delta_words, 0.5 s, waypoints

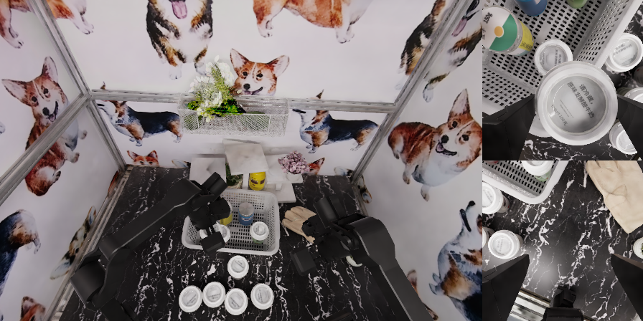R 228 652 259, -10 97 23, 92 0 40, 82. L -82 704 351, 16 98 9, 43 1 -90, 71. Camera 893, 2 72 69, 100 -3 0

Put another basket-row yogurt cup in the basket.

R right 0 tipaway 0 open 1 L left 40 down 3 away 79 cw 24 tipright 3 close 5
